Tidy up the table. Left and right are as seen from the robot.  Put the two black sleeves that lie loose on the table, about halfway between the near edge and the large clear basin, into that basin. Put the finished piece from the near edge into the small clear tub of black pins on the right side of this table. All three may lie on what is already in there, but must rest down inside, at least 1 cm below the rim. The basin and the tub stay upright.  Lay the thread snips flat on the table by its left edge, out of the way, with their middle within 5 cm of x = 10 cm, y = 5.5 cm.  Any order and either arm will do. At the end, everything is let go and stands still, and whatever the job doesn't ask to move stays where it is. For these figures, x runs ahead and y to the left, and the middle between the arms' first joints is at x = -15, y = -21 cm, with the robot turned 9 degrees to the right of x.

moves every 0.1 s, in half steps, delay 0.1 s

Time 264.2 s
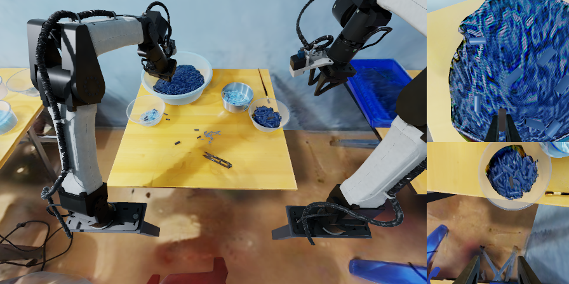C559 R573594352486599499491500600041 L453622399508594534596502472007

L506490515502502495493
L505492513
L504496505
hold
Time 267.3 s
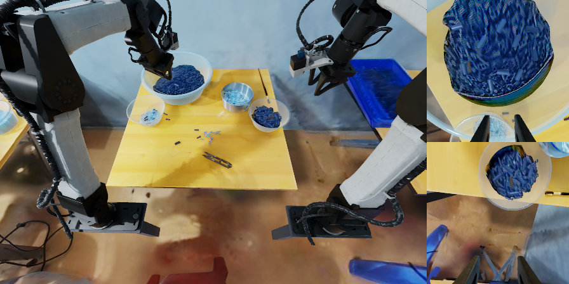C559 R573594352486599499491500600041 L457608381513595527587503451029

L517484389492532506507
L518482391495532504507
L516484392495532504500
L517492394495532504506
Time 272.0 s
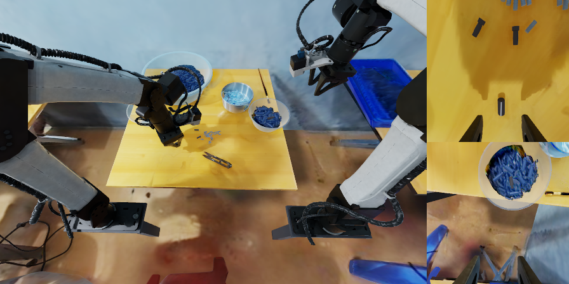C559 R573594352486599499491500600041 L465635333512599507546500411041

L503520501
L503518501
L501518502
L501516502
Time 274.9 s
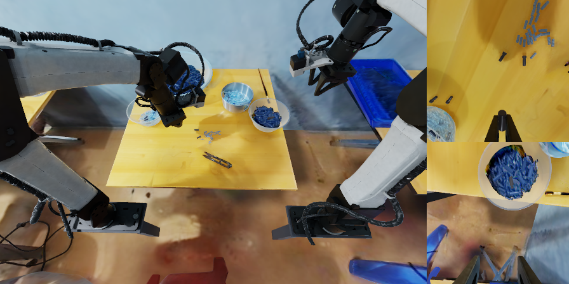C559 R573594352486599499491500600041 L470616346517597515544506411007

L464428591511514515493
L463464584505512517493
L466482576503512518493
L471482551504510516493
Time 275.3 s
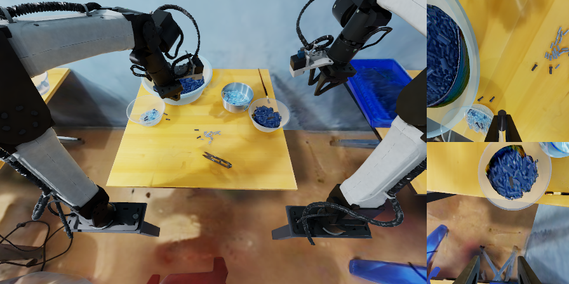C559 R573594352486599499491500600041 L468608361516597520540512409007

L475480560507510512493
L474482569509510511493
L474486590511510511493
L474490569509506511493
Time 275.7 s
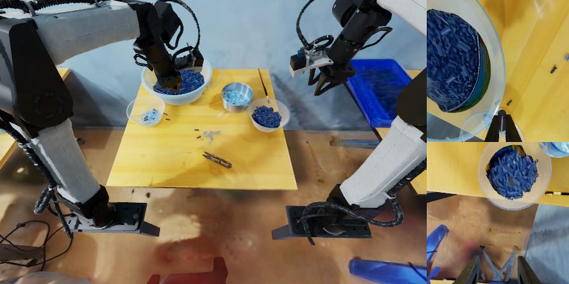C559 R573594352486599499491500600041 L467607372515596523536516408007

L475494566509508511493
L478496572511508511493
L477500592513508510493
L473500572511506511493
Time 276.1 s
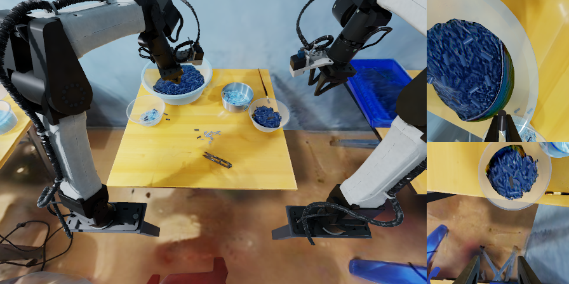C559 R573594352486599499491500600041 L466609383515596526533520408007

L474510564511506511493
L477514559511508511493
L480516568515508509493
L480514568515506509493
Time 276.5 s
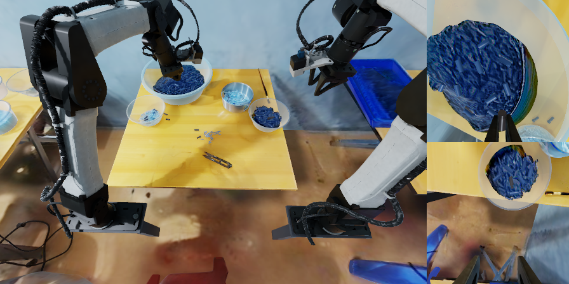C559 R573594352486599499491500600041 L465614390513596526530521407007

L480504558514504507493
L484498552517504506493
L486498545517504506493
L484502541517504506493
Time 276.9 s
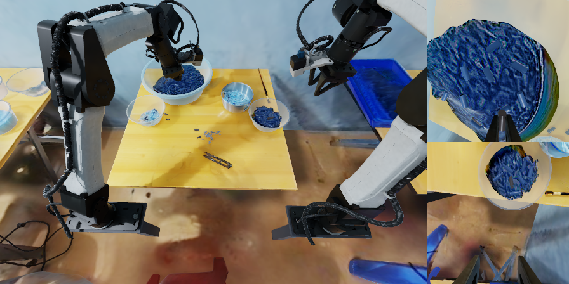C559 R573594352486599499491500600041 L465617395514595529528524407007

L482510535516502507493
L480518530512502508493
L478514524510502509493
L480510525509500507493
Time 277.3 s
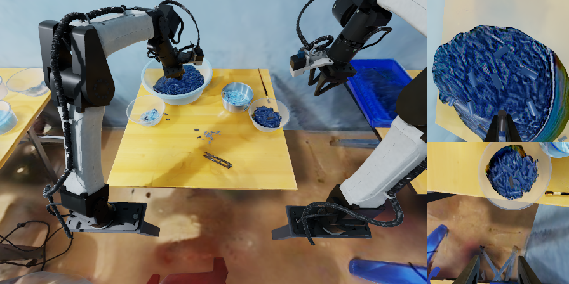C559 R573594352486599499491500600041 L465618397515594532526528407007

L480514525507500508493
L479516522506500508493
L478516520506498508493
L477512518506498508493
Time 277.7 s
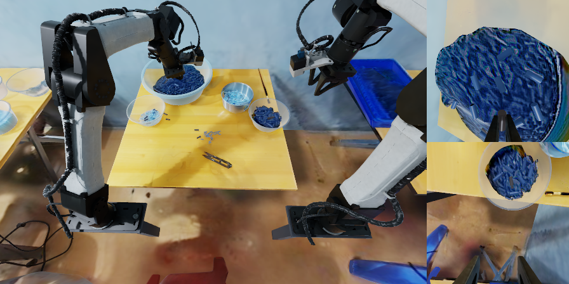C559 R573594352486599499491500600041 L465619398515593533525529408007

L478508515506498508493
L478506515505498507493
L477506514505498507493
L477506514503498507493
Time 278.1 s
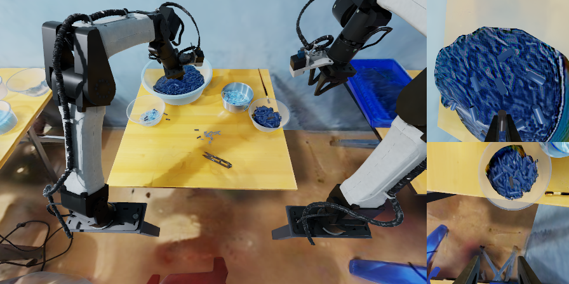C559 R573594352486599499491500600041 L465620399515593534525529408007

L477504514504498509493
L477502514504498509493
L479502513503498507493
L479502513503498507493
L479504513503498507493
L479502513503498507493
L479502513503498507493
L477502514504498509514
L477502514504498509512
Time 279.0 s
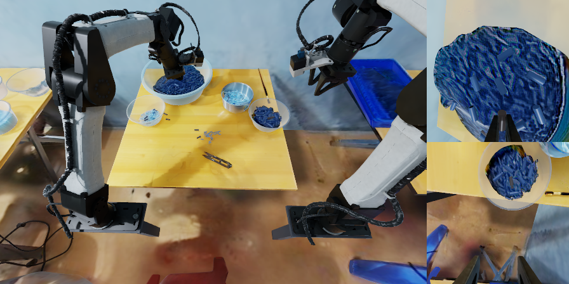C559 R573594352486599499491500600041 L465620399515593534525529408009

L477502514504498509510
L480502515505498507500
L479502513503498507500
L481502512505498507500
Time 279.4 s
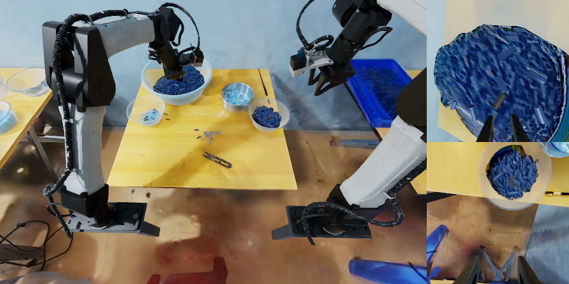C559 R573594352486599499491500600041 L464620399514593534525530408018

L489484505502500506500
L492466497502502506500
L505430470499510507500
L519396445496518510500
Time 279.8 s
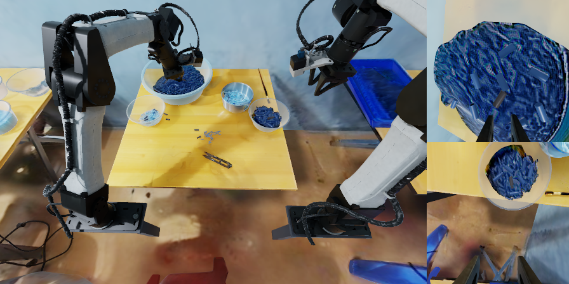C559 R573594352486599499491500600041 L464620398513594532524529407018

L526392427496522510505
L535400410496526510505
L531410401496524510500
L515428420497518510500
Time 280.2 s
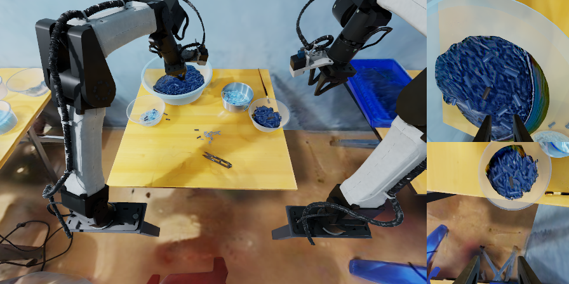C559 R573594352486599499491500600041 L471610389514595528513527404023

L509452416494516511509
L509472412492516512509
L517480400492520512505
L516472418496518510500
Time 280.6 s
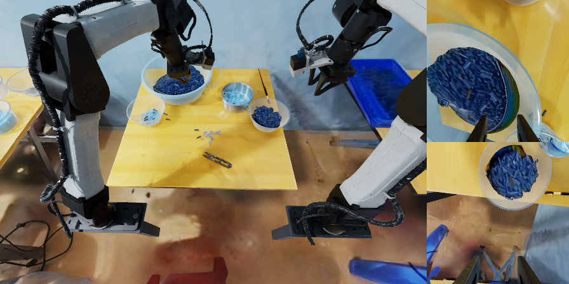C559 R573594352486599499491500600041 L475609378512597522504522402031

L517470424499518507509
L515474425499516507509
L516484411497518508505
L517480430500516506500
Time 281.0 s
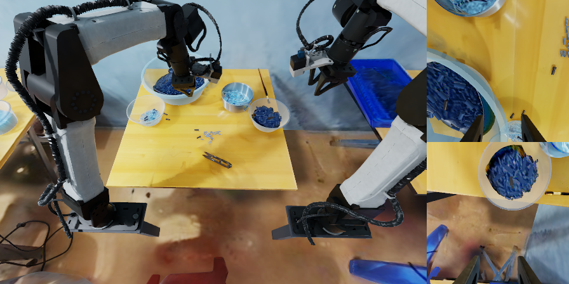C559 R573594352486599499491500600041 L479611366510598516494517402040

L520480432502516506508
L520480432502516506508
L522486422500518506505
L520480438502514504500
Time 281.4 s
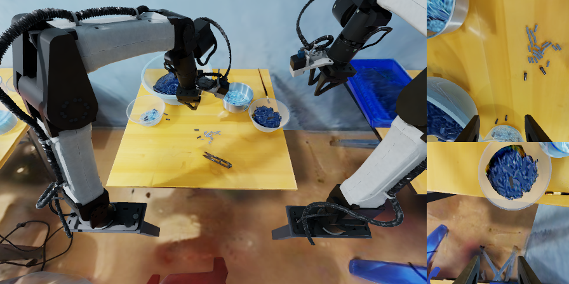C559 R573594352486599499491500600041 L484613354508599511483512402048

L518482439502514504506
L517484437502514504505
L523488424500516504500
L521484440503512501500
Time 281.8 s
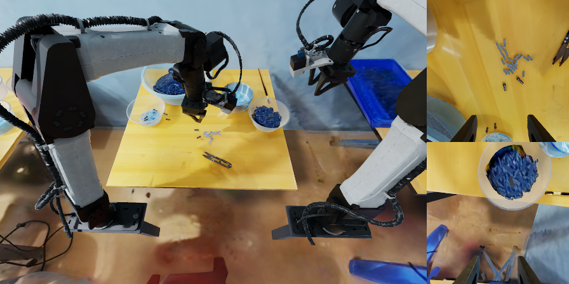C559 R573594352486599499491500600041 L489616343505600506473507404053

L521488440503510501500
L518492439501510502500
L525496429499512503500
L522492443500510500500
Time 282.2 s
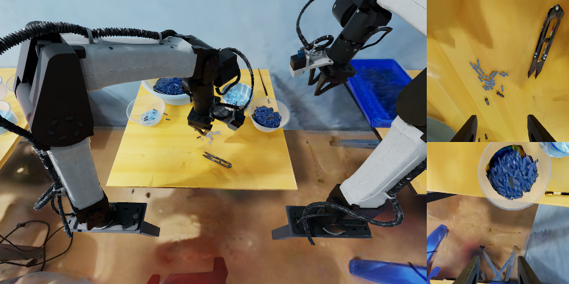C559 R573594352486599499491500600041 L494619333503600503465503407053

L522502443500510500500
L517510448500510500500
L519516445498510501500
L520514449498510501500
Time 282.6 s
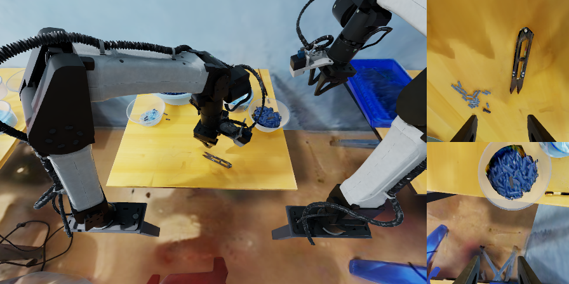C559 R573594352486599499491500600041 L497623324500600501457501410053

L516506465
L506512478
L500520485
L498524486
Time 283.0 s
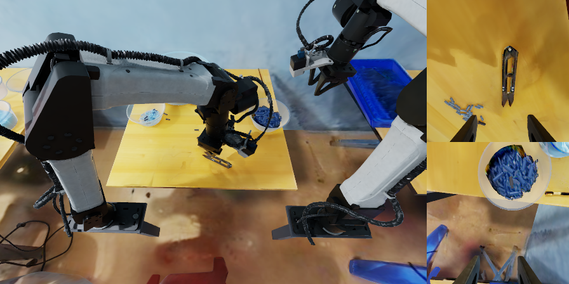C559 R573594352486599499491500600041 L500625320501600501454501411053

L503522486
L504520488
L502520488
L499522487496500502500
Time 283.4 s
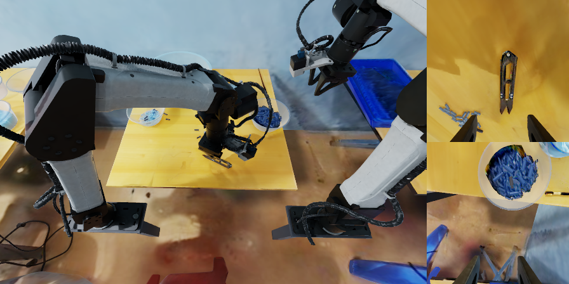C559 R573594352486599499491500600041 L501628319502600502454502411053

L500522485
L498520486
L498514486
L497508488
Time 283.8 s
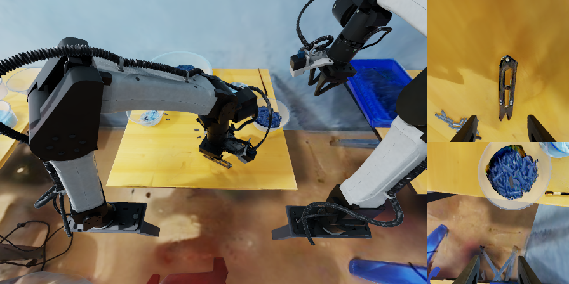C559 R573594352486599499491500600041 L501631318502600502454502411053

L498504490
L495504489
L495504489
L495504489
L495504489
L495504489
L495504489
L495504489
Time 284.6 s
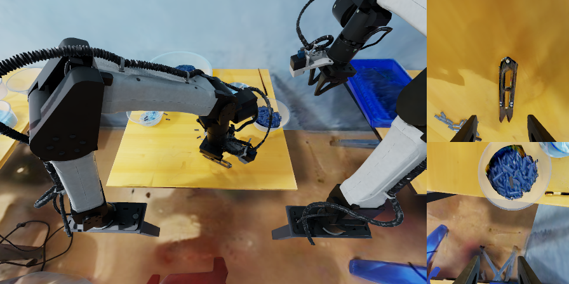C559 R573594352486599499491500600041 L501631318502600502454502411053

L494504492
L495504493
L496502495
L494502496
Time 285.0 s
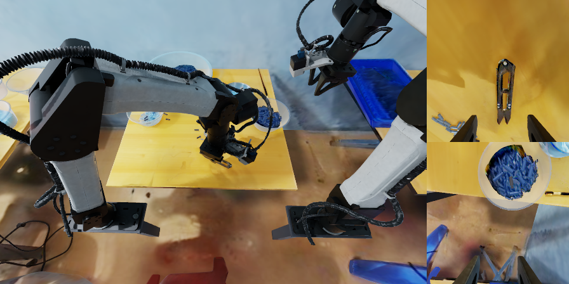C559 R573594352486599499491500600041 L501631318502600501454501411053

L494500496
L495500498
L497498497
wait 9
L497510499
L498522496499502503500
L498530496
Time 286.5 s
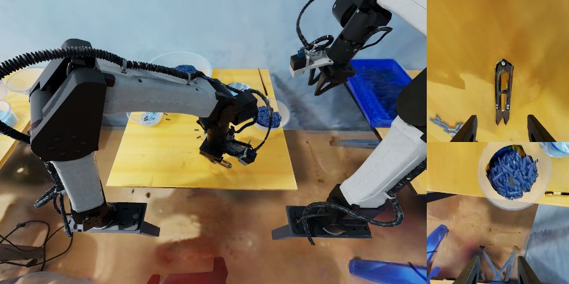C559 R573594352486599499491500600041 L500632317501600500454500411053

L502528499
L506524504
L512522508504502494500
L514520507504502494500
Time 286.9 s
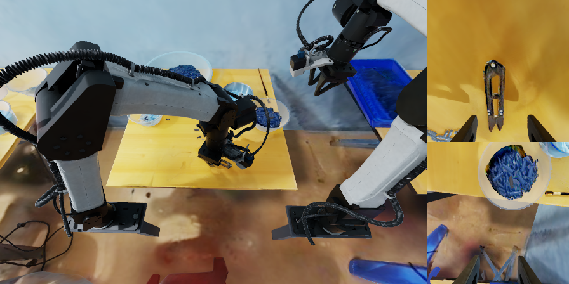C559 R573594352486599499491500600041 L499635316498600498454498411053

L512522508504502494500
L515522509504502494500
L515520509504502494500
L515520509504502494500
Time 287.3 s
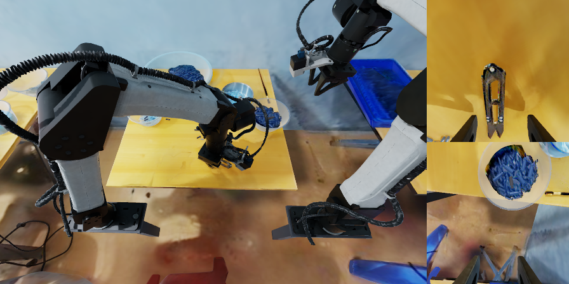C559 R573594352486599499491500600041 L499637316499600499454498411053

L512514508502502495500
L512510508
L512508508
L512508508502502495500
